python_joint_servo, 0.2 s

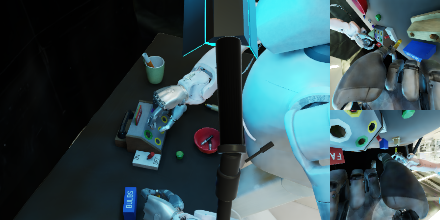R joints 69 -32 -12 89 -109 -34 -5, 432 88 126, 16 72 -67, -75 -36 -56, 20, tips -40 -86 196, -36 -110 194, -20 -80 96, 0 -81 91, 19 -87 80. L joints -33 -42 109 113 -97 11 4, 347 296 108, 30 -72 -62, 90 43 -6, 6, tips -36 92 192, -36 106 192, -19 77 100, 2 78 95, 21 84 84. Camera 150 739 984, 25 -63 -73, -93 -36 0
right.servo_j([1.213, -0.566, -0.204, 1.547, -1.901, -0.595, -0.084])
right.gripper.move(0.020)
right.move_thumb(-0.040, -0.086, 0.196)
right.move_index(-0.036, -0.110, 0.194)
right.move_middle(-0.020, -0.080, 0.096)
right.move_ring(0.000, -0.081, 0.091)
right.move_little(0.019, -0.087, 0.080)
left.servo_j([-0.578, -0.740, 1.896, 1.971, -1.689, 0.193, 0.066])
left.gripper.move(0.006)
left.move_thumb(-0.036, 0.092, 0.192)
left.move_index(-0.036, 0.106, 0.192)
left.move_middle(-0.019, 0.077, 0.100)
left.move_ring(0.002, 0.078, 0.095)
left.move_little(0.021, 0.084, 0.084)

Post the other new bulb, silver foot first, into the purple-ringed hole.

right.servo_j([1.150, -0.562, -0.130, 1.518, -1.653, -0.613, 0.075])
right.gripper.move(0.022)
right.move_thumb(-0.039, -0.087, 0.195)
right.move_index(-0.035, -0.109, 0.194)
left.servo_j([-0.519, -0.690, 1.878, 1.933, -1.541, 0.233, 0.116])
left.gripper.move(0.000)
